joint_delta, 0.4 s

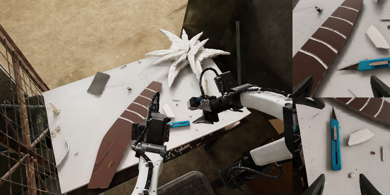R joints -4 84 39 -30 -40 -69, 269 -132 58, 25 63 -74, 94 -35 1, 57. L joints -34 75 34 -8 -12 -4, 293 65 71, 64 -19 -75, -39 -91 -11, 94. Camera 1 204 873, 45 -20 -87, -40 -92 0

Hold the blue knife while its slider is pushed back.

R512518495503464483499
